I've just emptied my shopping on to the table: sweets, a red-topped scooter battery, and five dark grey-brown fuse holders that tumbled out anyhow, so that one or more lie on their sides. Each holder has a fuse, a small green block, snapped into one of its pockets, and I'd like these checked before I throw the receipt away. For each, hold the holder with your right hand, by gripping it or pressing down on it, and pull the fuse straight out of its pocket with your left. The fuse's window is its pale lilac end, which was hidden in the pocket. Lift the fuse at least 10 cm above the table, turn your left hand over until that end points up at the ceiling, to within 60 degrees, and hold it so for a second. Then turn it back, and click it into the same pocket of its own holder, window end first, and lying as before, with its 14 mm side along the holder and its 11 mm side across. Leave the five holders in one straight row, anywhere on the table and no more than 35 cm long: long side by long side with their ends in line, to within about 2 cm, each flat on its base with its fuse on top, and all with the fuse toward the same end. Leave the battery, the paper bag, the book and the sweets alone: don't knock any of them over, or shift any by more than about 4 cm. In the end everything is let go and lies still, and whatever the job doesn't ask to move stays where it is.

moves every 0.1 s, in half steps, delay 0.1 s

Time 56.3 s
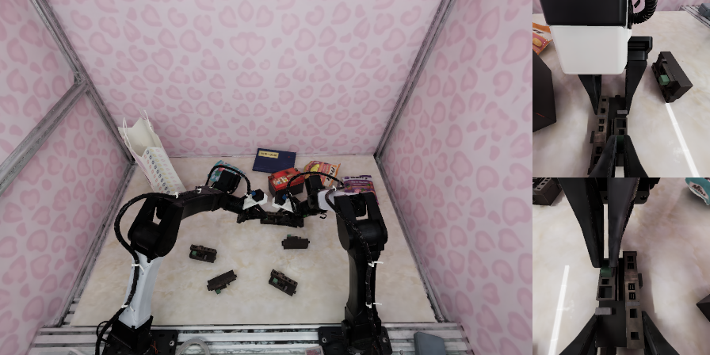C549 R506711381420560504503498600041 L497706382585553491490499401010

R504510496497502494514 L500500500500500503523
R499494501500502500511 L500500500500500503523
R499484501501500501506 L486488491497502503518
R499476504 L475478483496502504500
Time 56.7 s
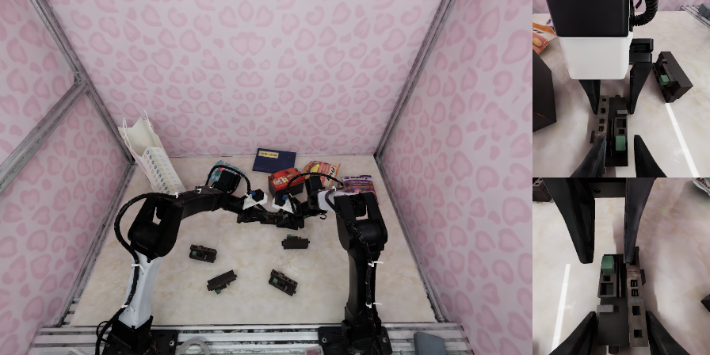C549 R507712380421562503504500600052 L497706382584553491490498401031

R499458504 L455452477493496507500
R499442504 L441424474494490508500
R501422496497500497500 L434392472500484508500
R506404489497500494500 L437380469506480509500
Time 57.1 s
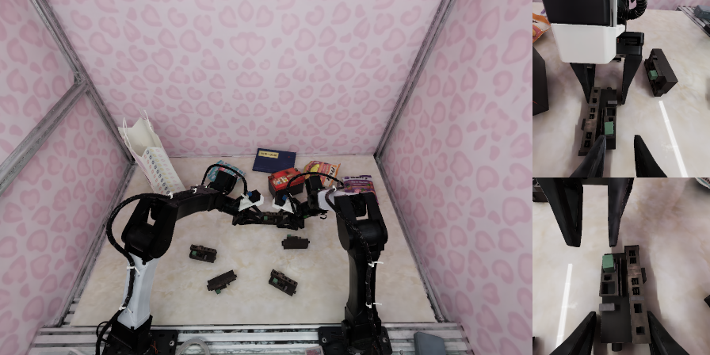C549 R508710378423564500504505600052 L489698378583555493495495400031

R516390485503496483500 L455402468508486506500
R526386475509494475500 L469432471506492503500
R549408441513486451505 L482470484
R571436406515480432505 L485492490
